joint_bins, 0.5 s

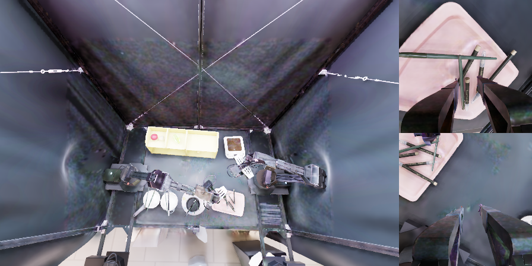R joints -19 -37 39 17 73 -51, 11 -242 217, -18 31 -93, 86 51 0, 16. L joints -14 49 -38 15 55 -148, -122 -173 58, 11 -43 -90, 58 -70 41, 20. Camera -216 3 1248, 44 -1 -90, 2 -100 2

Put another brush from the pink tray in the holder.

128 128 128 128 128 128 70 128 139 115 127 131 129 86
